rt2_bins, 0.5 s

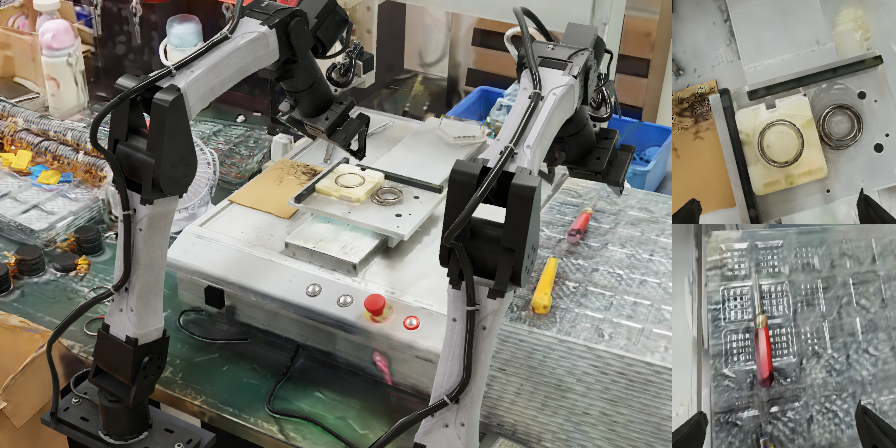R 483 -208 285, 53 -11 -84, -4 -99 11, 91. L 433 154 274, 47 -12 -87, -25 -97 0, 91. Camera -733 -535 955, 74 43 -52, 51 -86 0

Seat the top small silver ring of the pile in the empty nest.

0 128 128 128 128 128 128 1 128 128 127 128 127 128 0
